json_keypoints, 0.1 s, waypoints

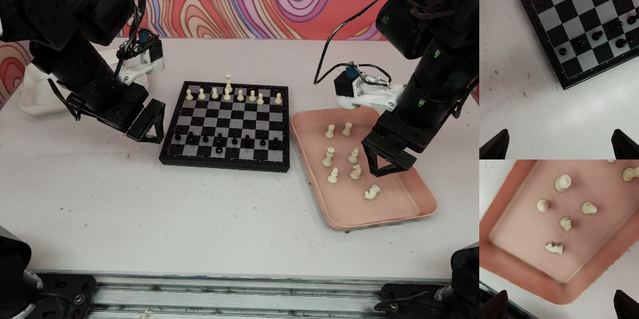R 199 -229 121, 13 0 -99, 76 -64 10, 90. L 240 174 122, 29 -16 -94, -48 -88 0, 90. Camera -141 -8 483, 66 2 -75, 3 -100 0
{"right": {"points": [183.6, -228.8, 240.3, 157.7, -193.6, 115.7, 241.2, -264.4, 127.0]}, "left": {"points": [204.7, 192.3, 235.7, 213.3, 125.2, 122.3, 265.9, 221.9, 122.4]}}

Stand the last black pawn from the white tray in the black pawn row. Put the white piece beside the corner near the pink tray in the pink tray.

{"done": true}
